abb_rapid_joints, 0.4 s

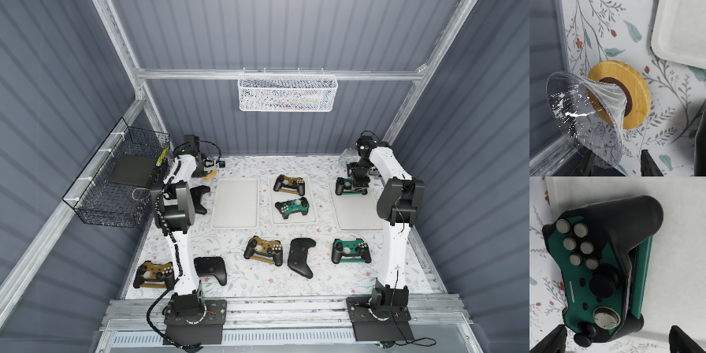R joints -4 137 125 -71 -1 84, 496 -339 81, 13 1 -99, -99 -3 -13, 77. L joints 6 130 111 -38 0 90, 567 361 107, 54 6 -84, -84 -8 -54, 36. Camera -118 78 867, 64 -1 -77, -2 -100 0
T_ROB_R: MoveAbsJ [-4.0,136.7,125.4,-70.7,-0.5,83.8], vmax, fine, tool0;
T_ROB_R: g_MoveTo 76.8;
T_ROB_L: MoveAbsJ [5.8,129.7,110.9,-38.4,0.3,90.0], vmax, fine, tool0;
T_ROB_L: g_MoveTo 35.7;

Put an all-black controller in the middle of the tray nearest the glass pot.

T_ROB_R: MoveAbsJ [0.7,121.5,105.7,-64.3,-1.3,76.7], vmax, fine, tool0;
T_ROB_R: g_MoveTo 78.0;
T_ROB_L: MoveAbsJ [3.3,124.6,108.0,-42.9,0.3,87.3], vmax, fine, tool0;
T_ROB_L: g_MoveTo 36.7;
